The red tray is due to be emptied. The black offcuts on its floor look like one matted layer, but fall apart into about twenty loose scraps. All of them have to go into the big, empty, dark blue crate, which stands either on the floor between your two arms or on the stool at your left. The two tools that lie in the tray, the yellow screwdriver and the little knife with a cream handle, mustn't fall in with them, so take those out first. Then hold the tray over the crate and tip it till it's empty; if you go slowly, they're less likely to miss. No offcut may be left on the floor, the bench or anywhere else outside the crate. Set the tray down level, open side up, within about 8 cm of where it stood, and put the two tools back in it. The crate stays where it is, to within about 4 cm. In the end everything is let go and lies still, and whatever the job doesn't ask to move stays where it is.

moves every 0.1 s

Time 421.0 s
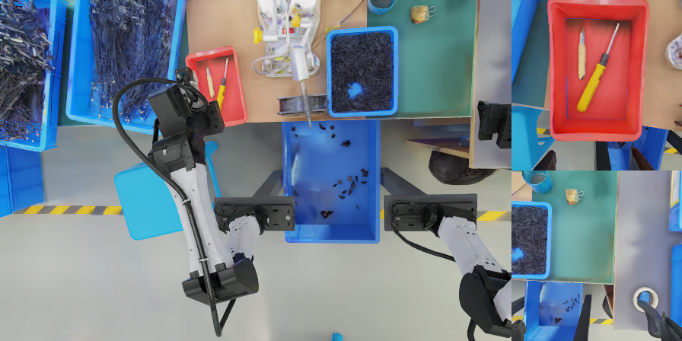C602 R581679259498588547600499506092 L437716258496595532598498518050

L503483504505501503500
L503484503504502503500
L503484503504502503500
L503484504504502503500
L502486503504501502500
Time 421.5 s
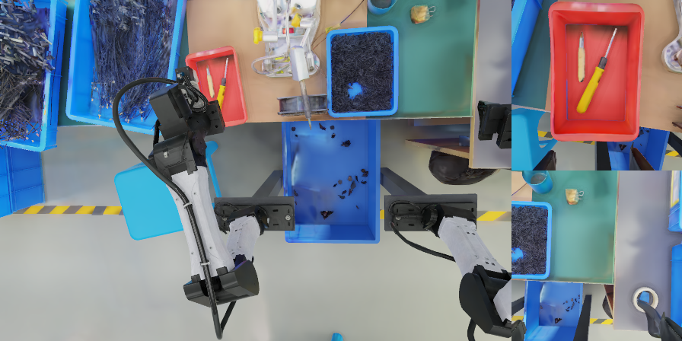C602 R581679259498588547600499506092 L437714259495594535598499518050

L501491502
L501496500
hold
hold
hold
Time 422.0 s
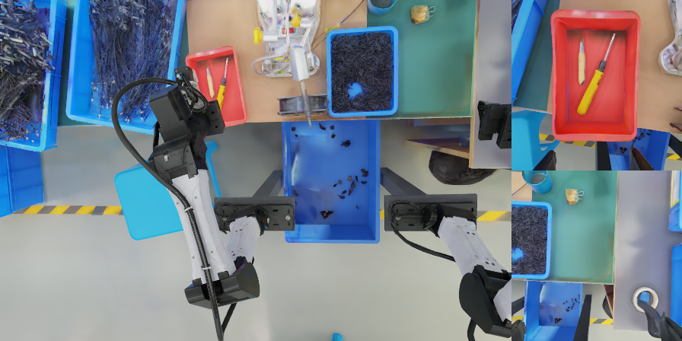C602 R581679259498588547600499506092 L437712259494593536598499517050

hold
hold
hold
hold
hold
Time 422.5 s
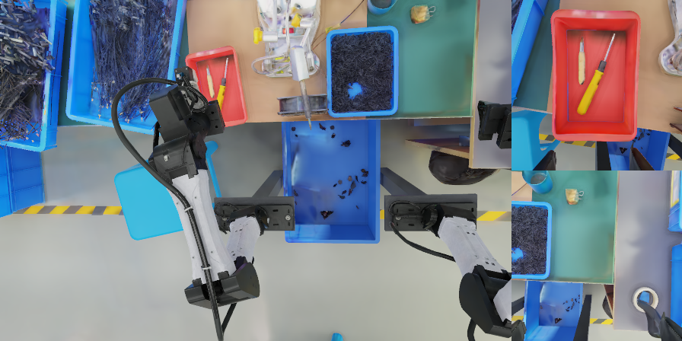C602 R581679259498588547600499506092 L437712259494593536598499517050

hold
hold
hold
hold
hold
